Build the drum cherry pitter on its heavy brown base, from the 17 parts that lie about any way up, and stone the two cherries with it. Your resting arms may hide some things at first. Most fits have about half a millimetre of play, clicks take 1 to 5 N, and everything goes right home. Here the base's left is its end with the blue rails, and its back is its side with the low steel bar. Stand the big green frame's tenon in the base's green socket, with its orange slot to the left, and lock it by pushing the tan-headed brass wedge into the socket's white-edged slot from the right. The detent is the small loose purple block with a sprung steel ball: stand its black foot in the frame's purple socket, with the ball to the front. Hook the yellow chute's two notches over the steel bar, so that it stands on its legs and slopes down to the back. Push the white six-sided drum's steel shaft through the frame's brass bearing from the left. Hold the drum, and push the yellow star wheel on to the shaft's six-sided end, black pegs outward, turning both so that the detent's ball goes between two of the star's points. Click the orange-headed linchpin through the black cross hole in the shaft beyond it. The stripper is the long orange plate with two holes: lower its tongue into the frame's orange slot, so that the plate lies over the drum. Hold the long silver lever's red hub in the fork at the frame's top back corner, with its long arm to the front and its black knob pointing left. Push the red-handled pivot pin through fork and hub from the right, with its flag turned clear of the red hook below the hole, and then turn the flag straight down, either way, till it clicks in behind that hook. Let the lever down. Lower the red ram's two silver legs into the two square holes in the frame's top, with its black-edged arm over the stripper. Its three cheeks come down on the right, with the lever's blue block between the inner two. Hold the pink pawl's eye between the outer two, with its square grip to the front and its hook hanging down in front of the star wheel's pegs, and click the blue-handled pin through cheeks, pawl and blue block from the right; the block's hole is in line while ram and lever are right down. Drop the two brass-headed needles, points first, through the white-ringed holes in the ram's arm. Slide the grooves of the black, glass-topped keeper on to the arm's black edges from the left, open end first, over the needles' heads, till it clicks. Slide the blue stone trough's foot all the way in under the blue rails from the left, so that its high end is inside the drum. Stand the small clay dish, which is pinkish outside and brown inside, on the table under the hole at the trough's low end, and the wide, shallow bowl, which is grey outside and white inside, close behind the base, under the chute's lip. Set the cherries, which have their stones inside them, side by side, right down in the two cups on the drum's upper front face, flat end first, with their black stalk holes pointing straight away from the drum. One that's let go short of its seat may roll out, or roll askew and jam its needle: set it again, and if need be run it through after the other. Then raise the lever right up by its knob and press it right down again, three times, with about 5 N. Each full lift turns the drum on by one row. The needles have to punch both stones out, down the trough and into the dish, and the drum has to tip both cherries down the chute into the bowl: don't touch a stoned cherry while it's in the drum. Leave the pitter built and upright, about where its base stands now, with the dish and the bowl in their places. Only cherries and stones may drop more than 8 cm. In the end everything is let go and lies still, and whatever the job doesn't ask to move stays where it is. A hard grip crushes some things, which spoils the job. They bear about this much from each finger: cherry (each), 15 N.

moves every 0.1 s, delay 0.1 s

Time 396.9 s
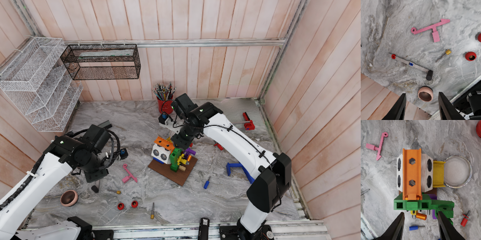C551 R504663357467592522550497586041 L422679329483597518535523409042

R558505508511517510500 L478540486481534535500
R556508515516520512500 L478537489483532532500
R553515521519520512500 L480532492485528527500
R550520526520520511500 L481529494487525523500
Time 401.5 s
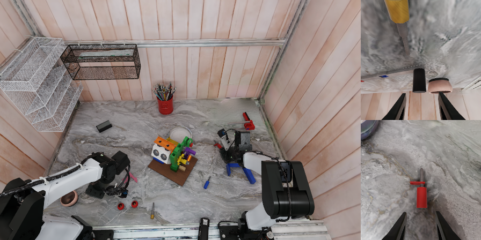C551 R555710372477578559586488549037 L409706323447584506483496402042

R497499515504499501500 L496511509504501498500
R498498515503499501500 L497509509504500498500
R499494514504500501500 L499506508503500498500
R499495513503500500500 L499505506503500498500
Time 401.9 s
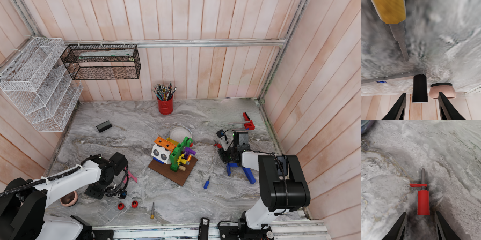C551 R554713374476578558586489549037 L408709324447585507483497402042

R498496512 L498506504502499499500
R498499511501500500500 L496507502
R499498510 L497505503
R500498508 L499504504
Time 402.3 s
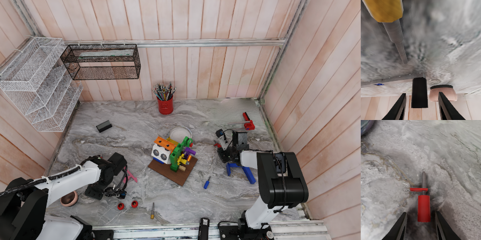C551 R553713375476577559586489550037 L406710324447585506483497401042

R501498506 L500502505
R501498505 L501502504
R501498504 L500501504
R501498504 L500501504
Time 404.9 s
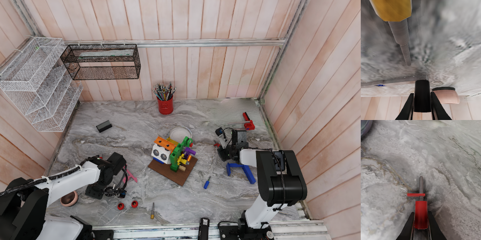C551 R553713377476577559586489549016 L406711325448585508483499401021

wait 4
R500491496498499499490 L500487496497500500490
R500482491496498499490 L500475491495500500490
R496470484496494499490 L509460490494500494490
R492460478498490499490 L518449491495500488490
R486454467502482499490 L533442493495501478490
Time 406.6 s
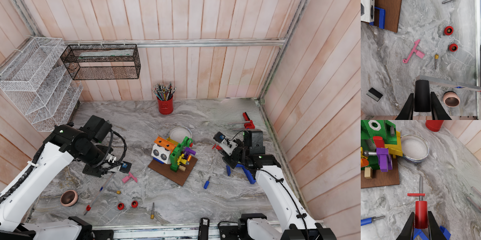C551 R543678353455567559558472577016 L439667329520598509476514404021

R473485480506485499490 L589454508508526442490
R475489492505490500490 L588463510511528442490
R477491503505495501490 L585471509512530443490
R481493507504497501490 L577480507513530448490
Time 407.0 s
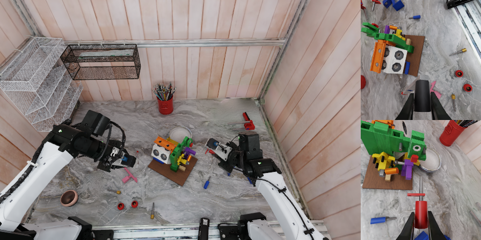C551 R534675348448566554547469583016 L460663331564577504468531411021

R483494509503498501490 L572483506514530451490
R490494508 L564489503514528456490
R495492507503500501490 L557492500514527460490
R498491507504501501490 L544497499512521468490
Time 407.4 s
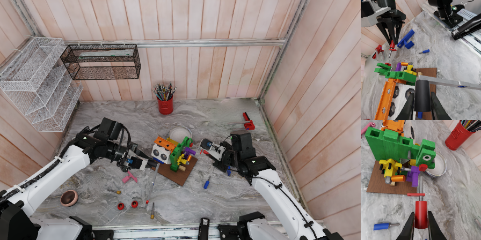C551 R530676349447567552545469584016 L477669333586550491464548420021

R498492506504501501490 L533501499510517475490
R498493505503500501490 L521504498508511482490
R498494505503500502490 L513513494504508490490
R499493505503500502490 L507516491499506495490
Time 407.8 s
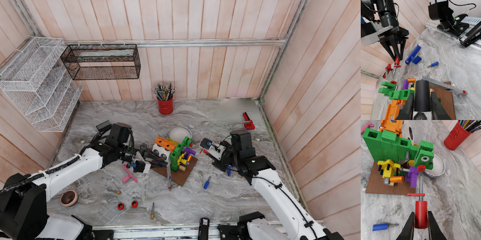C551 R530676350448567553545469584016 L484671336593535487467563430021

R499493505503500502490 L505520489495504499490
R499493505503500502490 L504519488493504501490
R498493504503500502490 L502519487491503502490
R498493504503500502490 L502518487490503503490
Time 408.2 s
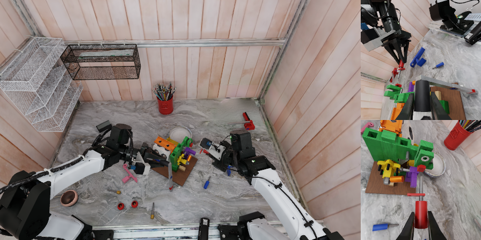C551 R530676350448567553545469584016 L485672336594531488469568434021

R498493504504500502490 L501518486489503504490
R498493505504500502490 L501518486489503504490
R499493504504500501490 L501518485489503504490
R499494504503500501490 L501518485489503504490
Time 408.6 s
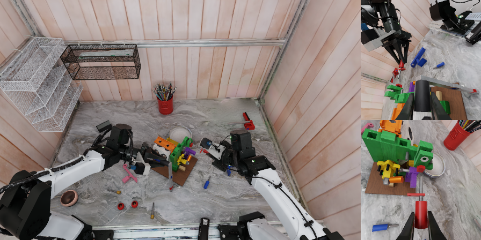C551 R530675350448566553545469583016 L485672336594531488469568434021

R499494504503500501490 L501518486489503504490
R499494504503500501490 L501518486489503504490
R499494504503500501490 L501518486489503504490
R499494504503500501490 L501518486489503504490
R498494503503499501490 L501518486489503504490
R499494503503499501490 L501518486489503504490
R499495503 L501518486489503504490
R499495503 L501518486489503504490
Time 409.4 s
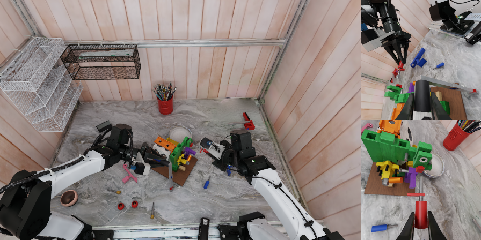C551 R530675350448566554545468583016 L485672336594531487469568434021

R499495502 L501518486489503504490
R499495502 L501518486489502505490
R499496502 L501518486489502505490
R499496502 L501518486490502505490
R499496502 L501518486489502505490
R499496502 L501518486489502505490
R499496502 L501518486489502505490
R499496502 L501518486490502505490
R498497501 L501518486490502505490
R498498500 L501518486490502505490
L501518486490502505490
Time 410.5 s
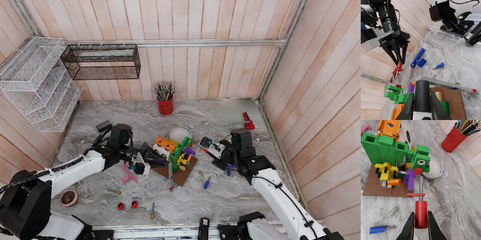C551 R530674351447565555546467583016 L485672336594531487469568434021

L501518486490502505490
L501518486490502505490
L501518486490502505490
L501518486490502505490
L501518486490502505490
L501518486490502505490
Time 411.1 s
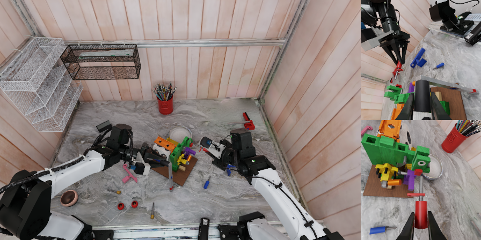C551 R530674351447565555545467583016 L485672336594531487469568434021

L501518486490502505490
L501518486490502505490
L501518486490502505490
L501518486490502505490
L501518486489502505490
L501518486490502505490
L503507487493504501490
L504497488496506497490
L504493492499505497490
L504490495500504496490
L503488498500503497490
L503486501500503497490
L503486501500503498490
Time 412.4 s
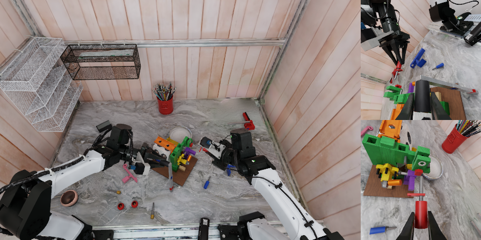C551 R530674351447565555545467583016 L485672336594531487468567433021

L504487500501503497490
L503490500502502498490
L502493501
L502494502502501499490
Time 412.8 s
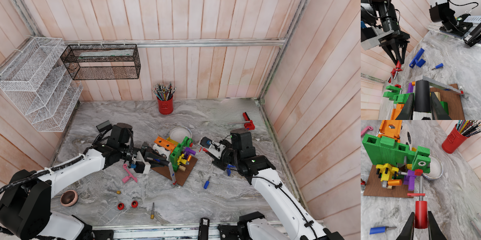C551 R530674351447565555545467583016 L485671336594532486468566432021

L502495503
L502495503
L502495503
L502495503
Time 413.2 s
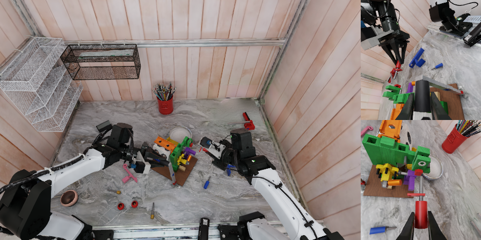C551 R530674351447565555545467583016 L485671336594532486468566432021

L502495502
L502495502
L501495501
L501495501
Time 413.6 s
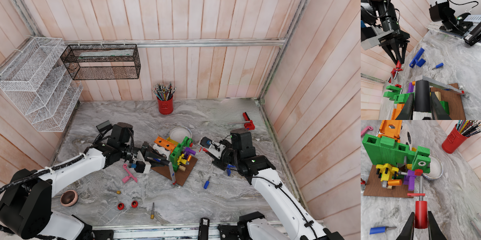C551 R530674351447565555545467583016 L485671337594532486467566433021

L501495501
L501495501
L501495501
L501496501
L501496500
L501496500
L501496499
L501496499
L501496499
L501496499
L501496499
L501496499
L501496499
L501496499
L501496499
L501496499
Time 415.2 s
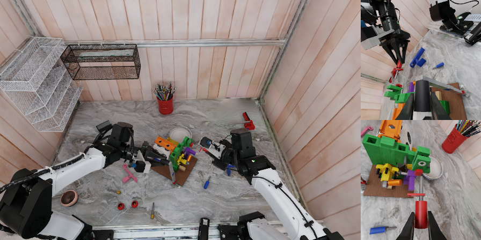C551 R530674351447565555545467583016 L485671337594532486468567433021

L501497499
L501497499
L500498499
L500498498
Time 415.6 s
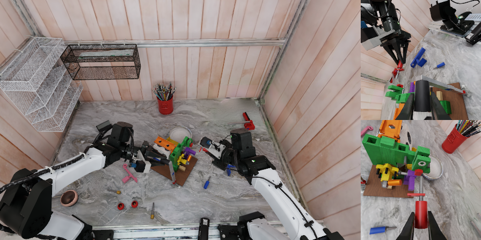C551 R530674351447565555545467583016 L485671337594532487468567433021

L500498498
L500498498
L500503494496500501490
L500507490493500502490
L499509489492500503490
L498511488492500503490
L498513487492500503490
L498515485492500503490
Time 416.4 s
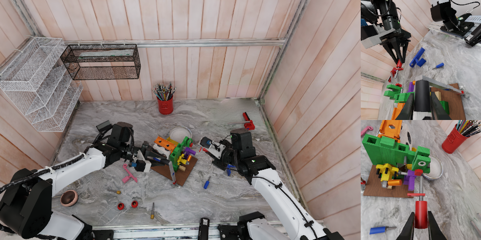C551 R530674351447565555545467583016 L485671337594532486468564430021

L498514486493500503490
L499517485493501504490
L499519485493501504490
L499519486493501504490
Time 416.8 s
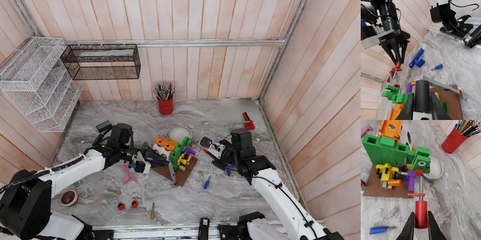C551 R530674351447565555545467583016 L485671336594531486468564430021

L498519487492500505490
L498519488492500505490
L498519488492500505490
L498519488492500505490
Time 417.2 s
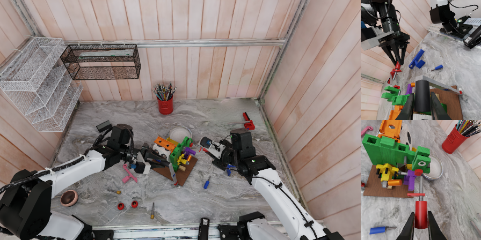C551 R530674351447565555545467583016 L485672336594530486469565431021

L498519488492500505490
L498519488492500506490
L498519488492500506490
L498519488492500506490
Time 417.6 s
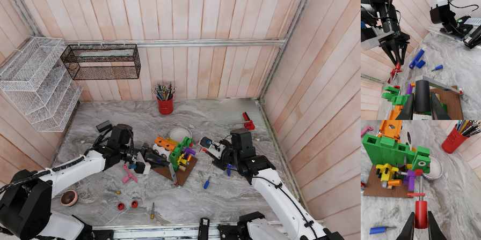C551 R530674351447565555545467583016 L485672335594530485468565431021

L498519488492500506490
L497519488492500506490
L497519488492500506490
L497518490492500505490
L497518490493499505490
L497518491493499505490
L497518491493499506490
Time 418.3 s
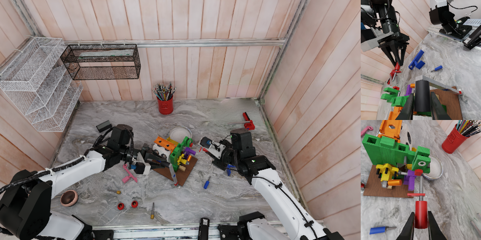C551 R530674351447565555545467583016 L485672335594530485468565431021

L498518492492499506490
L498518492492499506490
L498518492493499506490
L498518493493499506490
L498518493493499505490
L498517493493499505490
L498518493493499506490
L497518493493499506490
L497518493493499506490
L498518493493499505490
L498517493493499505490
L498517493493499505490
L497518493493499506490
L497518493493499506490
L497518493493499506490
L498518493494499505490
L498517493494499505490
L498517493494499505490
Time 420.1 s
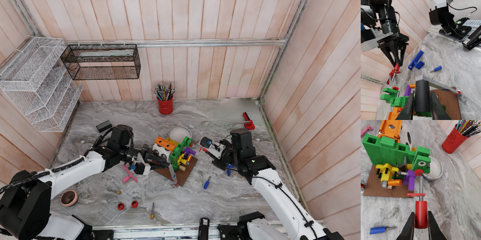C551 R530674351447565555545467583016 L485672334594530485468565431021

L498517494494499505490
L498517494494499505490
L498517494494499505490
L498517494494499505490
L498517494494499505490
L498517494494499505490
L498517494494499505490
L498517494494499505490
L498517494494499505490
L498517494494499505490
L498517494494499505490
L498517494494499505490
L498517495494499506490
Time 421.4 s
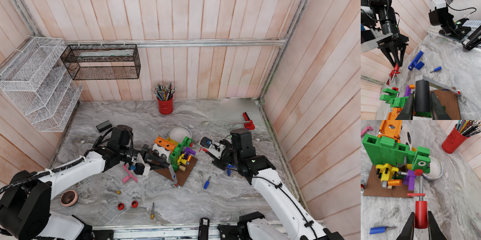C551 R530674351447565555545467583016 L485672334594529484468565431021

L498517495494499506490
L498517495494499506490
L498516495494499506490
L498516496494498506490
L498516496495498506490
L498516496495498506490
L500500498500500500490
L502484500505502495490
L502480501505502495490
L503477502504502496490
L503479502504502496490
L503480502504501496490
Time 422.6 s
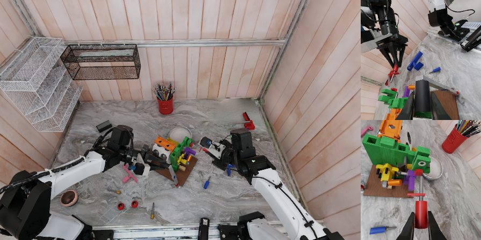C551 R530674351447565555545467583016 L485671333594530483467563430021

L502483502504501496490
L502484503504501496490
L502487503504500497490
L502490503503500498490
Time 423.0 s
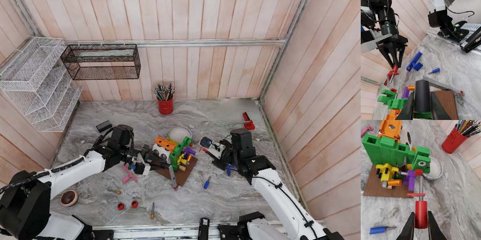C551 R530674351447565555545467583016 L485671333594530483467562429021

L502490503503500498490
L501492504503500499490
L501493504503499499490
L501492505504499499490
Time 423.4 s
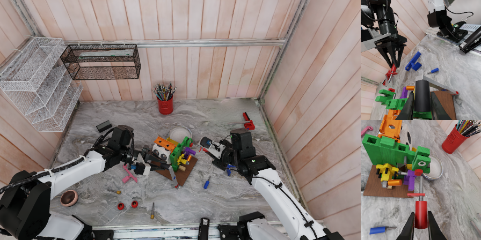C551 R530674351447565555545467583016 L485672333594530482466561428021

L501492505504499498490
L501492505504499498490
L501492505504500498490
L501492505504499498490
L501492505504499498490
L501492505504500498490
L501492505504500498490
L501492505504499498490
L501492505504499498490
L501492505504499498490
L501492505504500498490
L501492505504499498490
L502492505504500498490
L501492505504500498490
L501492505504500498490
L501492505504500498490
L501492505504500498490
L501492505504500498490
L501493504504500498490
L501493504503500499490
L501495503
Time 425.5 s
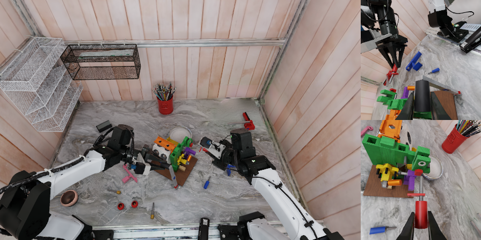C551 R530674351447565555545467583016 L486671333594530483467562429021

L501495502
L500497502
L500497501
L500497501
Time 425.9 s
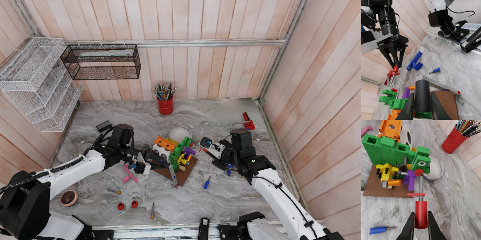C551 R530674351447565555545467583016 L486671334594531483467562429021

L501497501
L500497502
L500497502
L501497501
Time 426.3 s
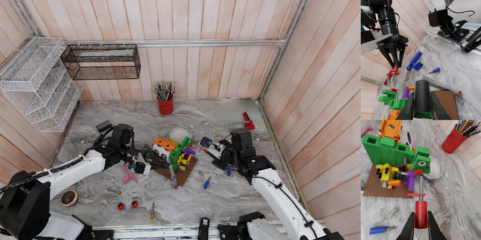C551 R530674351447565555545467583016 L486671334594531483467562429021

L501497501
L493492496496496500490
L485487490491493502490
L474479485487489502490
L467475483485486502490
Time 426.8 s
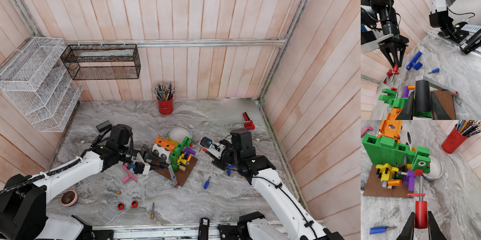C551 R530674351447565555545467583016 L483667331594531486469559425021

L454479494482481502490
L446485504480476502490
L440493516478473501490
L440497519478472500490
